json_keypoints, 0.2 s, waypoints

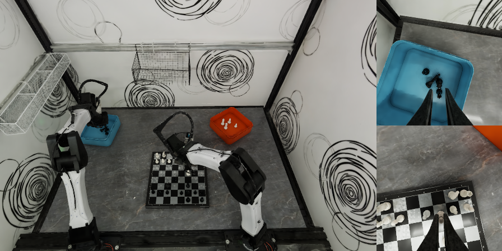R 351 -67 62, 49 -9 -87, -19 -98 0, 8. L 579 398 81, 49 8 -87, 16 -99 0, 23. Camera -135 -55 896, 64 -2 -77, -2 -100 0
{"right": {"points": [292.1, -55.7, 166.3, 353.6, -53.0, 62.4, 348.3, -80.6, 62.3]}, "left": {"points": [519.8, 388.9, 184.9, 582.0, 376.7, 80.8, 575.4, 419.2, 80.7]}}

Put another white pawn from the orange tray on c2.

{"right": {"points": [291.7, -56.0, 159.5, 353.2, -55.1, 55.8, 348.6, -78.7, 55.7]}, "left": {"points": [522.6, 389.3, 174.7, 584.9, 376.6, 70.7, 578.3, 419.3, 70.5]}}
